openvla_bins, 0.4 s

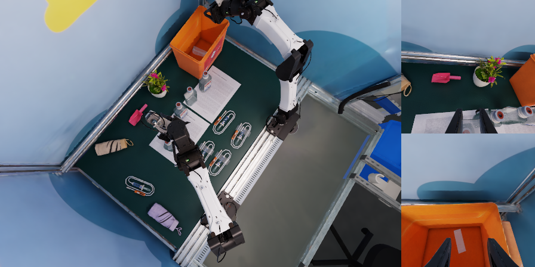R 38 -554 754, -67 -39 63, 60 -79 14, 40. L -159 -64 674, -61 -59 53, 64 -76 -11, 21. Camera 941, 0 -18 -98

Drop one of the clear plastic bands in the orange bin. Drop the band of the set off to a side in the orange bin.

128 128 128 128 128 128 111 155 95 127 146 109 158 55
